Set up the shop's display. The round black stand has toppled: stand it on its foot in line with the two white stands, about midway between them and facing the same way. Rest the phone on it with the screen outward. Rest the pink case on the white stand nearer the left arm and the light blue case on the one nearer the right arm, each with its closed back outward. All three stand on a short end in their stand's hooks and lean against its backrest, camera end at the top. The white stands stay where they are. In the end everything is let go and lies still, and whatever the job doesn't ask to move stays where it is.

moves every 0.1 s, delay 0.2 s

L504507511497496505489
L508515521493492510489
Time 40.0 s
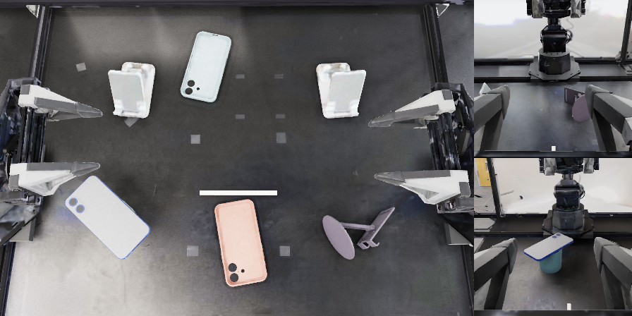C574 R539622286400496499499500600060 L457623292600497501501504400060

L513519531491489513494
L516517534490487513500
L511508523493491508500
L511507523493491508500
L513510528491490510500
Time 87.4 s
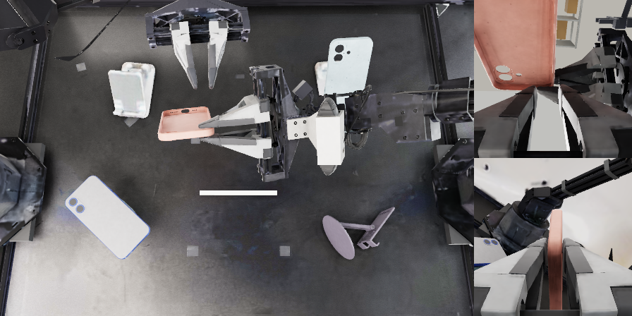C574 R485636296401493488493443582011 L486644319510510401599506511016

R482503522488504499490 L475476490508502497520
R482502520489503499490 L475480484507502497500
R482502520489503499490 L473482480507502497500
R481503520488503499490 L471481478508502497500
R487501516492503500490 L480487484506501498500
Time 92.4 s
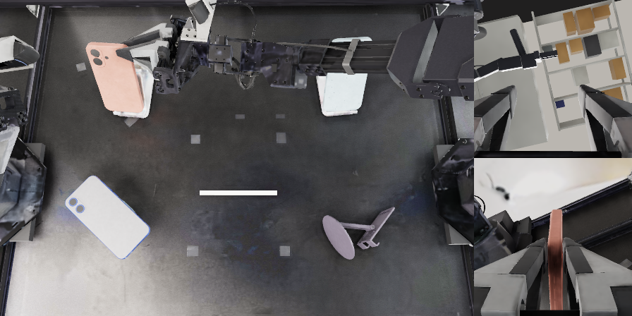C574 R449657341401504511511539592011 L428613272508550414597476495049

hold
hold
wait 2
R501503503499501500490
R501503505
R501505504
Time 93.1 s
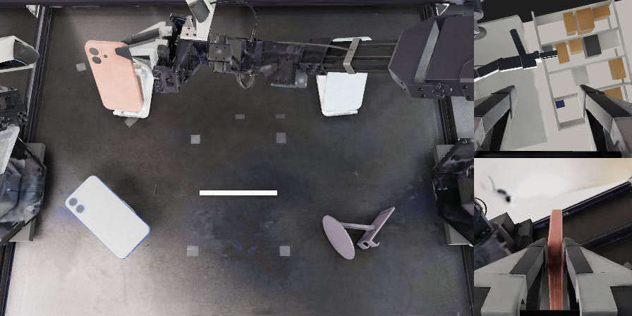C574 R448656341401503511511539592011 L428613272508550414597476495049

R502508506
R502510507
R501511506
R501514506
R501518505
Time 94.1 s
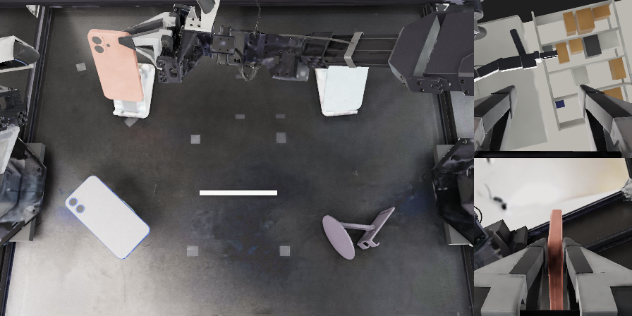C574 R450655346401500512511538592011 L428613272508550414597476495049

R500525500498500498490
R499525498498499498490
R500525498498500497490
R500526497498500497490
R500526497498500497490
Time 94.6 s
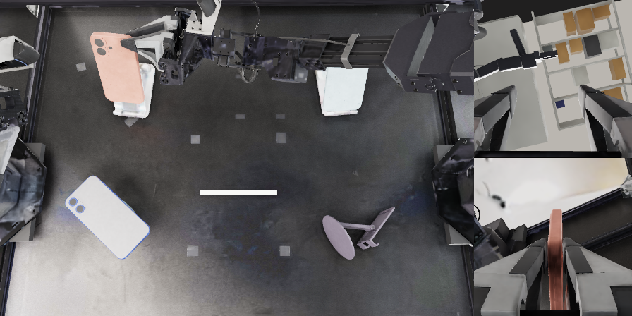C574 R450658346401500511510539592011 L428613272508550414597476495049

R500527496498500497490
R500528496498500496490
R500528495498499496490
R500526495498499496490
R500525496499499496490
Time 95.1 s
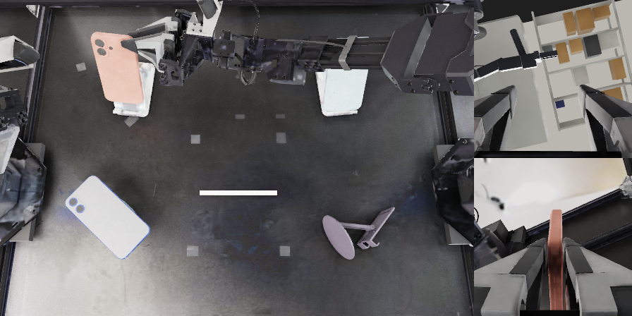C574 R450659346401499512511539591011 L428613272508550414597476495049

R500524496499500496490
R500523496499500496490
R500524496498499496490
R501519497498499496490
R501513498499500497490
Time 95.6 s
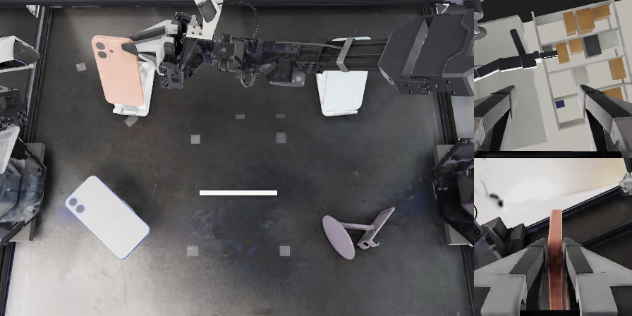C574 R450661346401500512511539591011 L428613272508550414597476495049

R501507500
R501505500
R501504499
R501504499
R500500500500500500490
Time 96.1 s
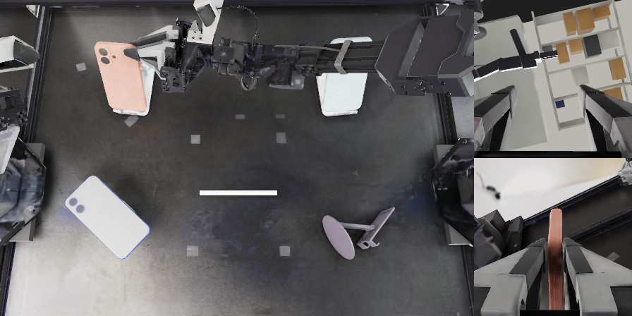C574 R450664345401502512512541591011 L428613272508550414597476495049

R500500500
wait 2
R500501500500500500534
R500500500500500500534
R500499500500500500526
R500495500500500501507
R499495500
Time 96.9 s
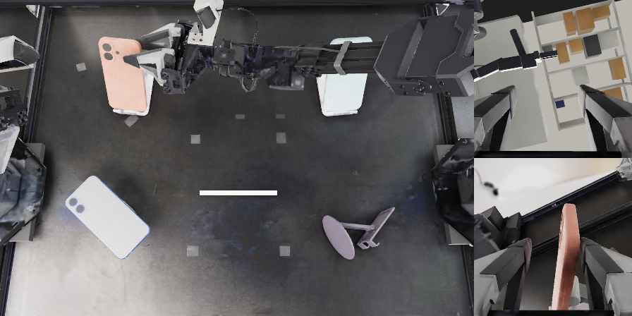C574 R450666345401503512512540591040 L428613272508550414597476495049

R500495501
R500495501
R500495501
R500496501
R500495502
R500496501
R499497500
R499497500
R500497501
R500497501
R500498500
R499497500
R499497500
R500497501
R500498500
R500498501
R500498500
R500498499
R500498500
R500498499
R500498501
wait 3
R509499500
R519498498500500501500
R528500498
R534503500500500501500
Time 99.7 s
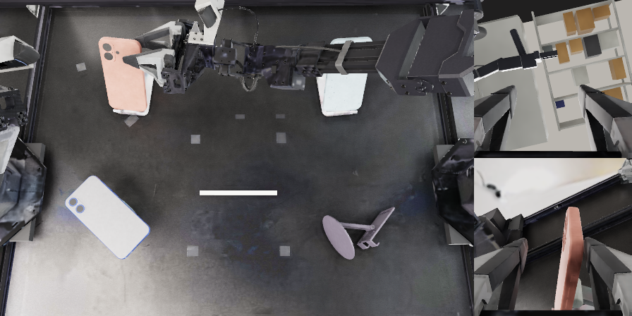C574 R451664345401501511511541591044 L428613272508550414597476495049

R537510495501501496500
R539517489501501491500
R533517486500501490500
R531518480501501487506
R531518475501500485506
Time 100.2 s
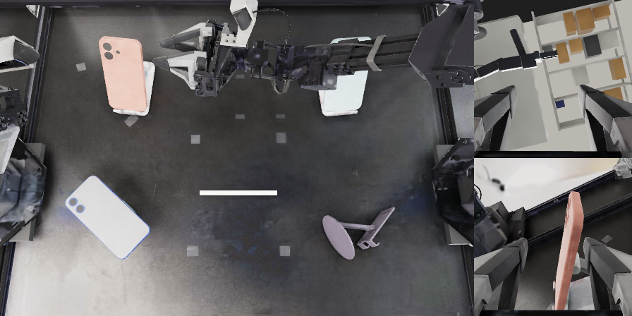C574 R465664343401504512513539591044 L428613272508550414597476495049

R532519469501500483500
R531519465502499482500
R531520462502498481500
R530520464502498482500
R531521465502498481500
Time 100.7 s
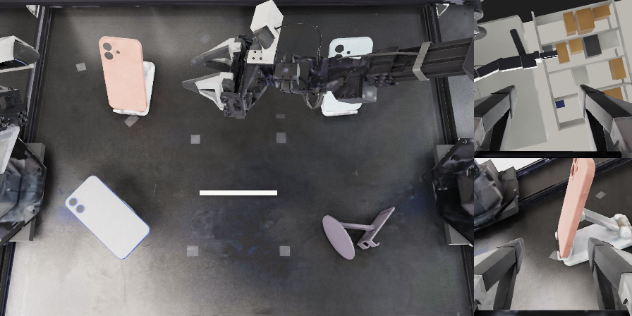C574 R478666333404523514521533592049 L428613272508550414597476495049

R532521465502498481500
R532521465502498481500
R533522466501498481500
R535522466501498481500
R536522467502497481500
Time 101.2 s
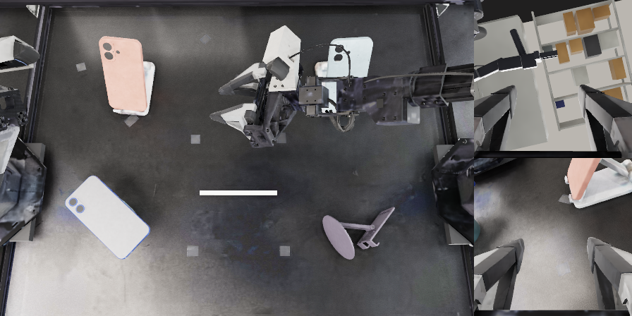C574 R490668319411543514526523594049 L428613272508550414597476495049

R537521468502497481500
R538522468501497480500
R538522469501497480500
R527521479501497485500
R528520480501497485500
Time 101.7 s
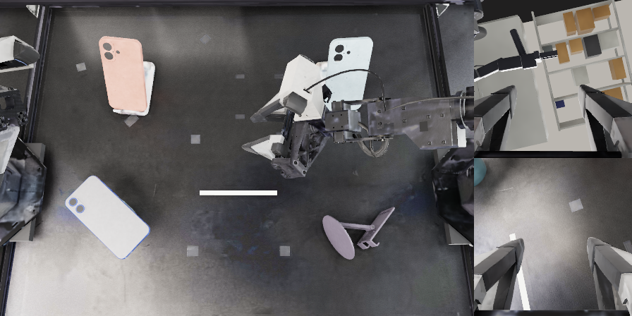C574 R503670307422561513527514595049 L428613272508550414597476495049

R533520478501496484500
R539520472501495481500
R528519479500497485500
R530519481500496485500
R535519480500496483500
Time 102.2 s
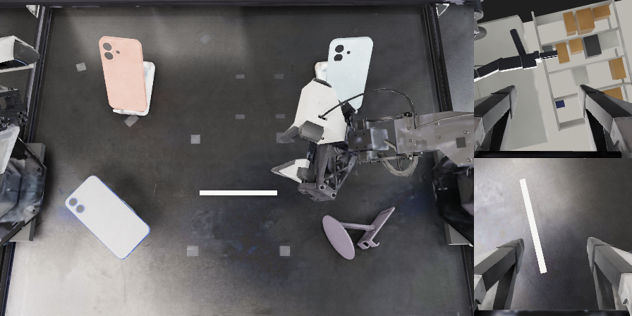C574 R515671297433573511525508597049 L428613272508550414597476495049

R540518476501495481500
R530518482501496485500
R531517483501496485500
R536517482500496483500
R541516478500494481500
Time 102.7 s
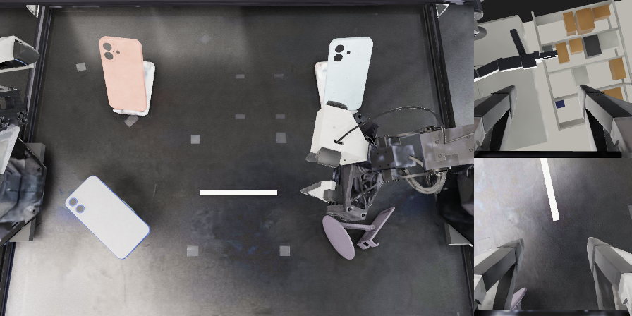C574 R526671290445583508521505598049 L428613272508550414597476495049

R543515477500493481500
R541513479500493482500
R537513482501494483500
R526514489501496487500
R522514491501497488500
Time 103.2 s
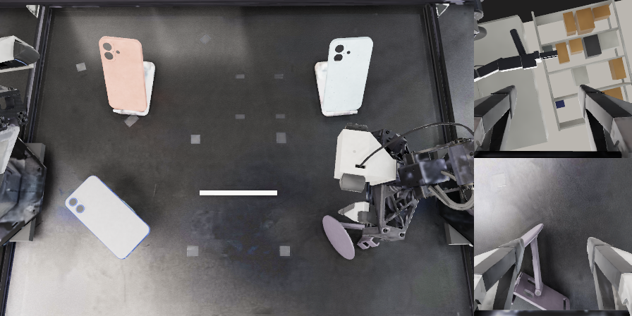C574 R541671281460592503514503599049 L428613272508550414597476495049

R522513492501497489500
R521513492501497489500
R519513493502497489500
R517514495502498490500
R515514496502498491500
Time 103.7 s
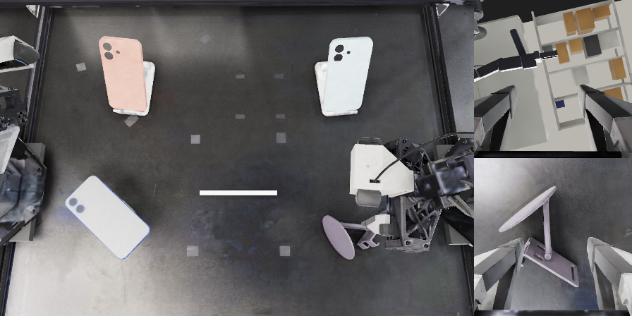C574 R549670276468595500510504599049 L428613272508550414597476495049

R513513496501498491500
R513514496502498491500
R513513496502498491500
R511512497502498492500
R508513499502499493500
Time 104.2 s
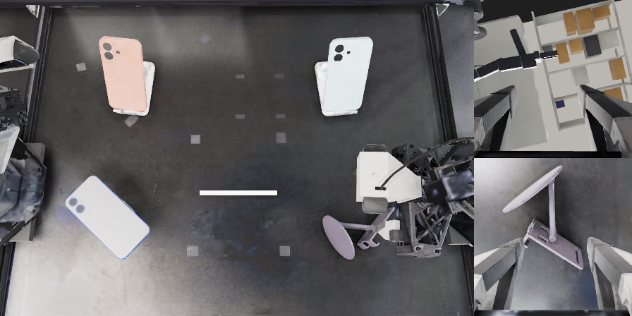C574 R553670274473596499508504600049 L428613272508550414597476495049

R506512500502499494500
R505513500502499494500
R505513500502499494500
R505513500502499494500
R505511500502499495500
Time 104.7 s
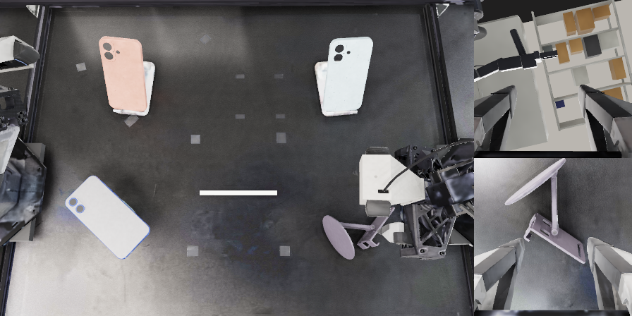C574 R554670274474597498508504600049 L428613272508550414597476495049

R503508501501500497500
R503505501
R502503501
hold
hold
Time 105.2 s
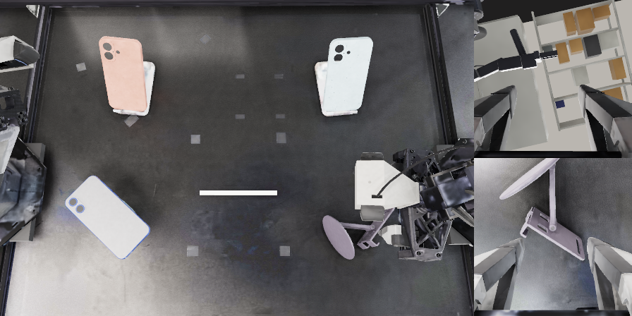C574 R555673273479598500507502600049 L428613272508550414597476495049

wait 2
R492512498500500502474
R483525495499500504474
R486521495499500504486
R491524497
R493526498500500500500
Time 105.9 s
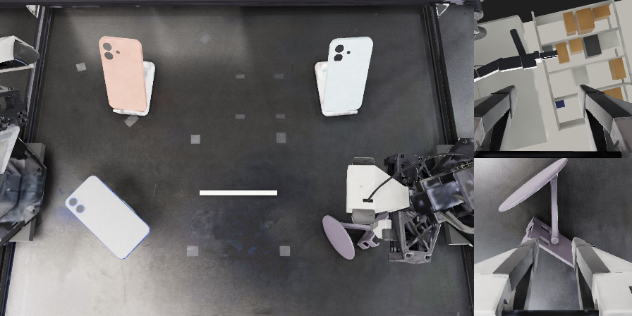C574 R552678273477597499508503600025 L428613272508550414597476495049

R495525499
R496521500
R497518500500500499500
R498515501
R499512502
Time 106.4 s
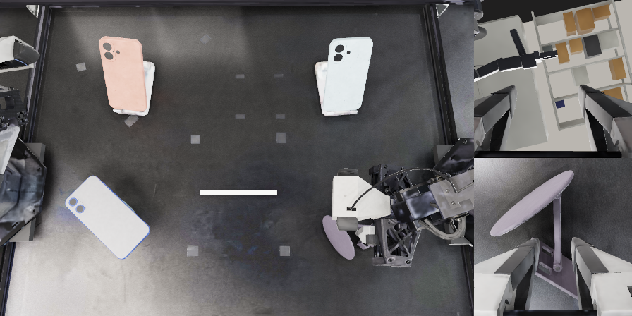C574 R550688272476597499507503600024 L428613272508550414597476495049

R498509502501500500500
R499508502
R500507502501500499500
R500507502
R501508502500501498500
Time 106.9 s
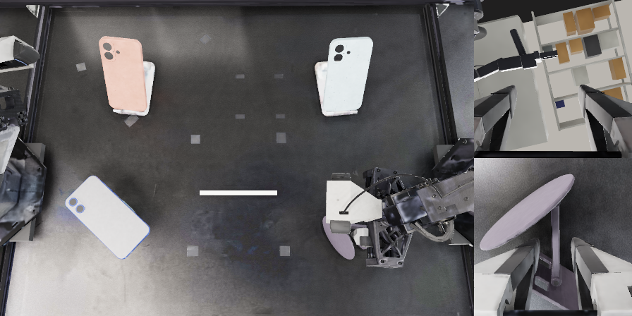C574 R549693272478597500507502600024 L428613272508550414597476495049

R501506502
R500503502
R500501502
hold
hold
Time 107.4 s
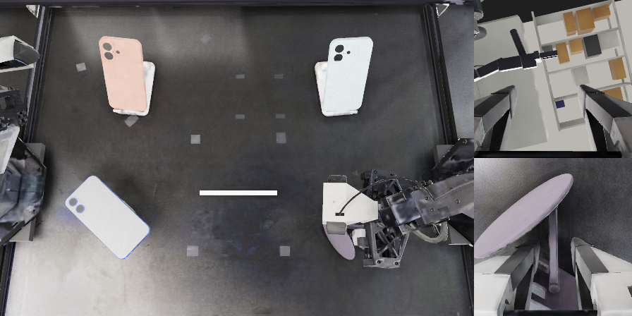C574 R550696272480598500507501600024 L428613272508550414597476495049

hold
hold
R499499501500499501476
R500499500500499501476
R500499500500500500489
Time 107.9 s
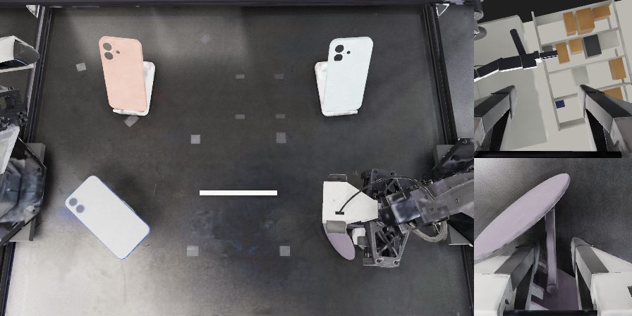C574 R550696272480598500508501600018 L428613272508550414597476495049

R500499500500500500495
R499499500500500500495
R500500500500500500495
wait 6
R504491501501500498495 L509499512
R508483503502500496495 L519498524501500500500
R505484502501500497495 L517498522
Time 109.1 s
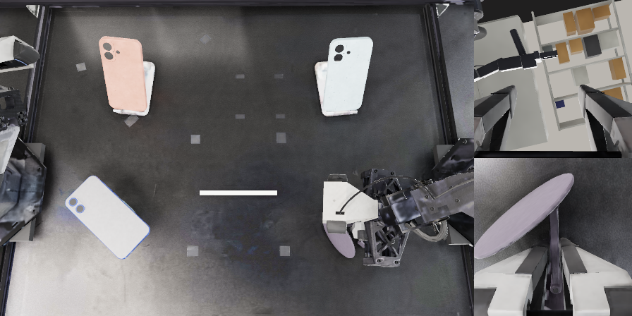C574 R550696272480598500507501600006 L428613272508550414597476495049

R497480501500499499495 L518499524
R491477501500498499495 L521499528502500499500
R487473502500497500495 L525499533
R489480501 L517498523
R484480502499497499495 L516500523
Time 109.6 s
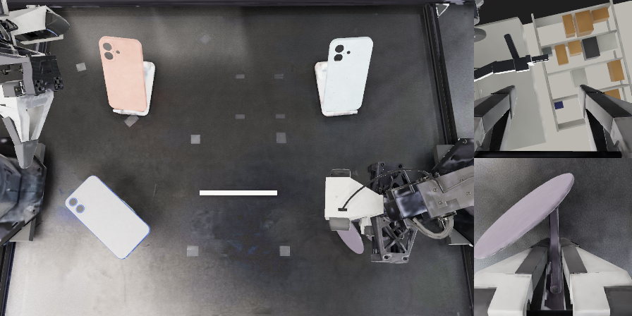C574 R552689274486599502506499600006 L437613283508551414597477495049

R478478503499495497495 L519500527502501500500
R473475505499494496495 L524501532
R480483503499496497495 L517500524
R476484503499495497495 L517501523
R471483504498492496495 L520501527502500498500
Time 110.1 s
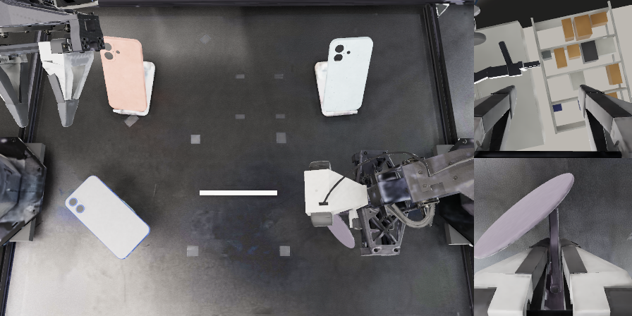C574 R545680276490600501499499600006 L447613294507552415597478494049

R465480507498491495495 L525502531503500498500
R473485505498495497495 L517501523
R473485505498495497495 L517502522
R470485506498492495495 L520503525
R465483509497490495495 L525505530
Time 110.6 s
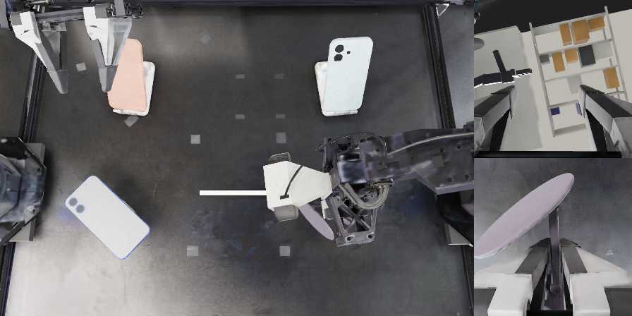C574 R535674278498600498488501599006 L456615305507553416597478494049

R474487507498494497495 L517503522
R474487507497494497495 L518504520502500498500
R470486508497492496495 L521505521503500498500
R465484510496490496495 L526508524503501498500
R473488507497493498495 L518505517
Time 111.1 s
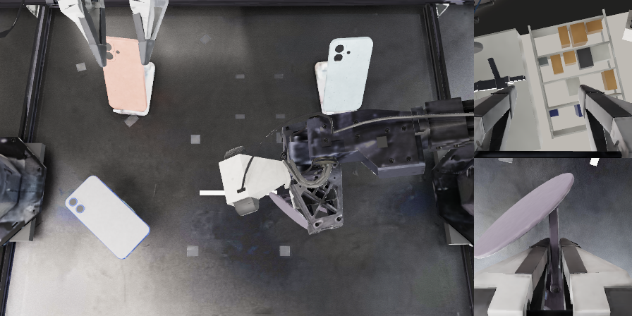C574 R524669282507600495475506597006 L466619315507554416597477493049

R472488507498494499495 L519506514
R469488508497492499495 L524508513
R464487510497491499495 L529512514503501499500
R473488508497494500495 L521507508503501498500
R474490508497494501495 L522508502503502498500
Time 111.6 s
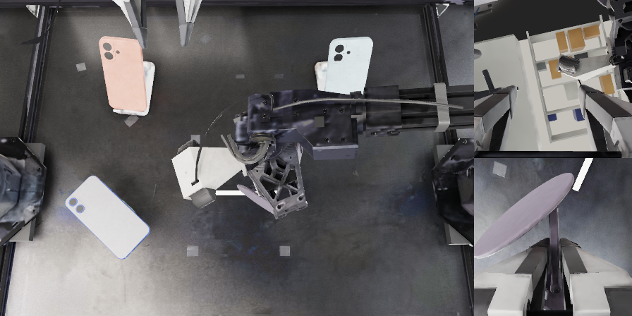C574 R512666286513599493463512592006 L477625325507555417597477493049

R472489508497492501495 L526511500503501498500
R469489509497491501495 L531515499503502498500
R477489507498494501495 L522509497502502498500
R488491503499497501495 L521508494502502498500
R494491499 L523510492502501498500
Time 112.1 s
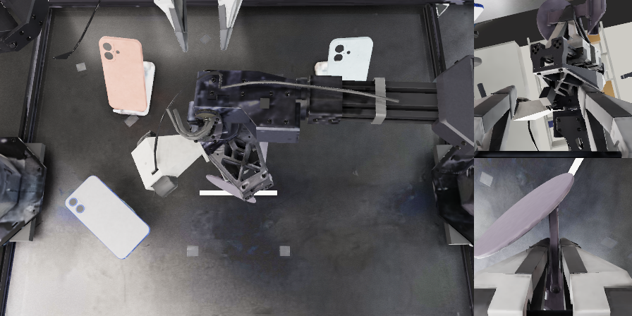C574 R500664291517598491454516587006 L489634328506556418597478491049

R496491498 L525512490502501498500
R497492498499499503495 L520507489502501498500
R497492498499499503495 L514503488502501498500
R498492498 L511499487502501497500
R498492498 L509498487503501497500
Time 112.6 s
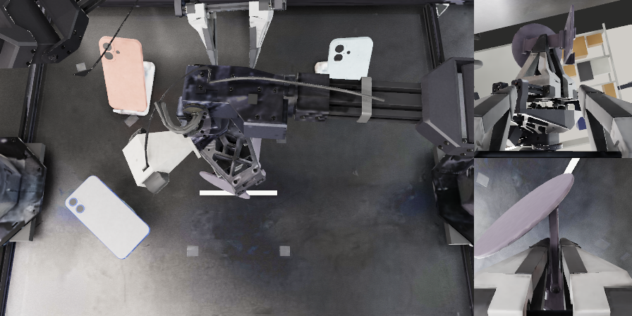C574 R499664292517598491453517587006 L499643326504556418597478490049

R499493499 L507496488502501498500
R499494499 L505496490502501498500
R499494500 L504495491
R500495500 L503495492
R500496500 L503495492
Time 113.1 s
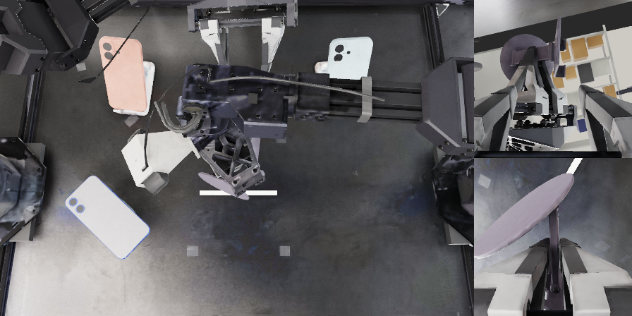C574 R498663291517598490452517586006 L503647322504557418597478489049

R500498500 L503496490
L502495492
L500493493
L499492496
L498491497
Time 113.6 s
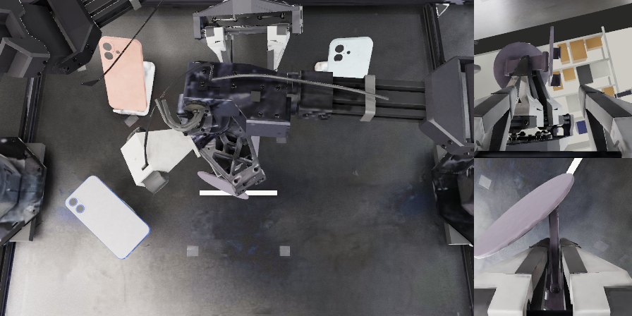C574 R498662291515598490452516586006 L504648320504557418597478490049

L498491497
L498490496
L498491497
L499490497
L499490498
L499493499
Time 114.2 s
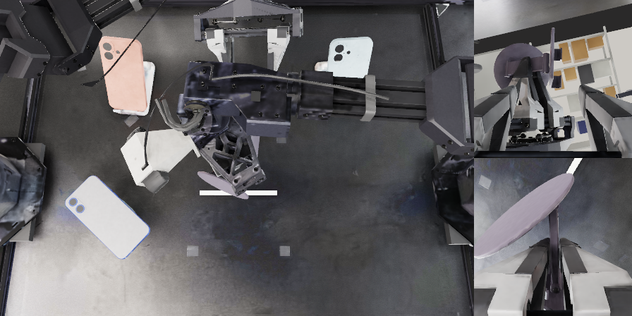C574 R498662291515598490452516586006 L504648319504557418597478489049

L499497500
hold
hold
hold
hold
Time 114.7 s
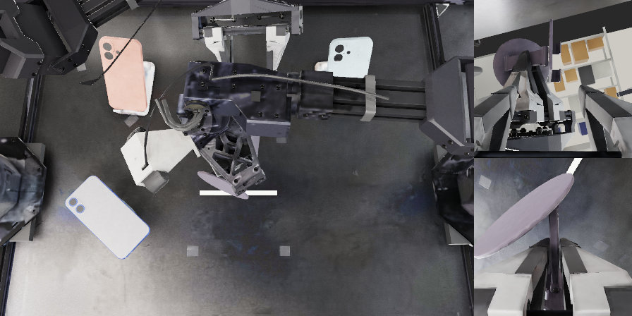C574 R498662291515598490452516586006 L504646319504558419597477488049

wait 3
L505508490501500499480
L508515481501500499480
L507515481501500499489
L504513480
L501513484500501500500
L500512487
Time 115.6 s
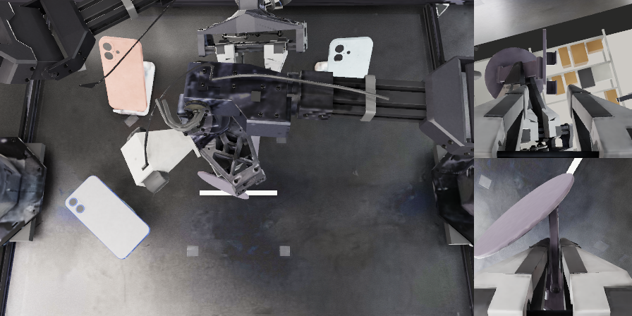C574 R498662291515598490452516586006 L506651314505559419596475488030

L500512487
L500508489
L500507490500501501500
L500506492
L499505494
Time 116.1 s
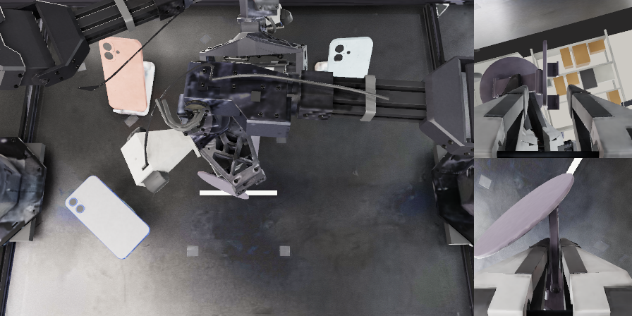C574 R498662291515598490452516586006 L506655308505559419596475487030

L499505494
L499505494
L499505493499501501500
L499504495
L499502498
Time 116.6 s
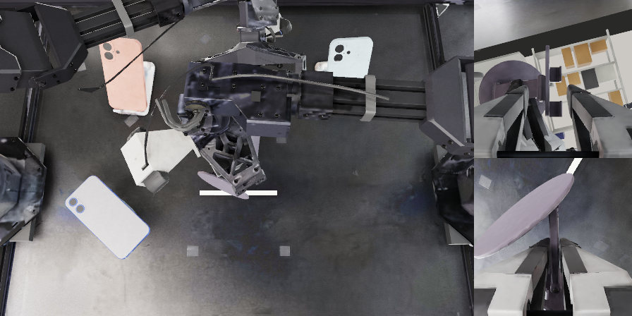C574 R498662291515598490452516586006 L506657306504559419596476487030

L500502499
hold
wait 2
L500502499500500501469
L500502500500500500469
L500502500500500501484
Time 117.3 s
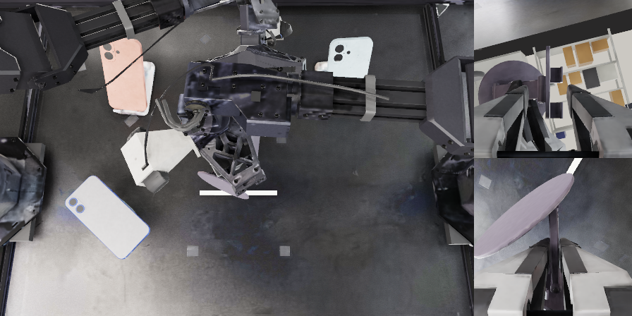C574 R498662291515598490452516586006 L506657305503559419596476486023

L500502500
L500502500
L500502500
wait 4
R499500500500500500517
R500499500500500500517
R500499500500500500513
hold
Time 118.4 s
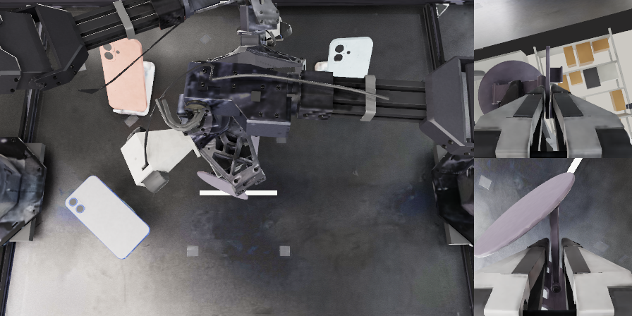C574 R498662291515598490452516586014 L506658305502558419596477486003

hold
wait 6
R501491501500500499500
R502483502500500497500
R501476503
R499478504
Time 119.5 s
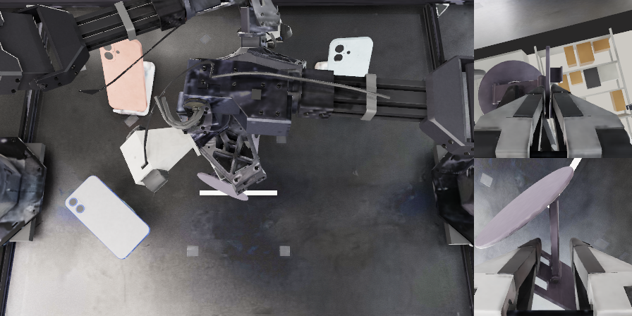C574 R498659291516598490452517586021 L506658304502558419596477486003

R498481505500501497500 L500501504504501494497
R498481504499501496500 L500502509507503488497
R490481499502500501528 L497501515510504485497
R481480494505499507528 L494497518512505483497
R476488485509498510516 L493496521513505483497
